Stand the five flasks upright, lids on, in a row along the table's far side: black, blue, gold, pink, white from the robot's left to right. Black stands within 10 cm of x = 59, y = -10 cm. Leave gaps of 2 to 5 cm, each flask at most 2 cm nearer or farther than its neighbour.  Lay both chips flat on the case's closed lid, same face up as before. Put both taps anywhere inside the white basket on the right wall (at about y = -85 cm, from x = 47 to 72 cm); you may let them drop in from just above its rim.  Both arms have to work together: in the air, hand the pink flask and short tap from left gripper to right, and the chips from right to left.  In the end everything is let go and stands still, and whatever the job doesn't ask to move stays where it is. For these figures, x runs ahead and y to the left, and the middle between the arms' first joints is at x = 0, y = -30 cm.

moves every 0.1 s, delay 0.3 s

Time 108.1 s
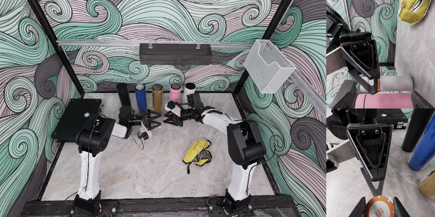C551 R506671374412545511511497599038 L502673373600501505499600501079

R495504492496496502490 L505504494499500500500
R495504491495496502490 L505504494
R495505491495496502490 L505505494
R496504492496497501490 L505507494497501501500
R496504493496498501490 L505508495496500501500
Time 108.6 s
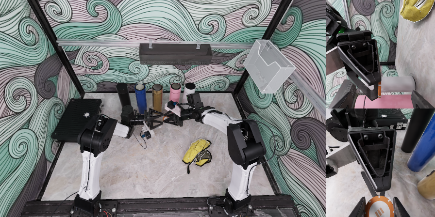C551 R506671374411545511511497599038 L504672374600500506500600501079

R497504494496498501490 L505508495496500501500
R497504494496498501490 L505508495496500501500
R498504494496498501490 L505508495496500501500
R497504493496498501490 L505509495495500501500
R497504493496498501490 L505509495495500501500
